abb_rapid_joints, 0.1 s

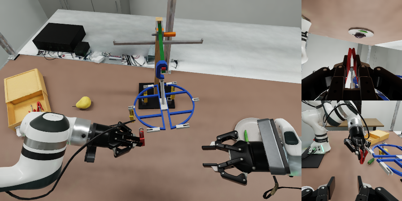R joints 14 -32 14 -156 88 120 -118, 305 -153 358, -2 91 -42, 100 2 0, 46. L joints -58 -4 14 -144 -116 142 -50, 356 63 258, 13 -90 -42, 96 22 -16, 18. Camera 147 -15 839, 56 9 -82, 15 -99 0
T_ROB_R: MoveAbsJ [14.4,-32.3,14.0,-156.4,88.1,120.3,-117.8], vmax, fine, tool0;
T_ROB_R: g_MoveTo 46.3;
T_ROB_L: MoveAbsJ [-58.1,-4.2,14.1,-144.3,-115.7,142.1,-49.6], vmax, fine, tool0;
T_ROB_L: g_MoveTo 17.7;

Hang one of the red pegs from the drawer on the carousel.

T_ROB_R: g_MoveTo 46.1;
T_ROB_L: MoveAbsJ [-57.8,-3.0,14.4,-143.3,-113.5,140.0,-50.4], vmax, fine, tool0;
T_ROB_L: g_MoveTo 0.5;
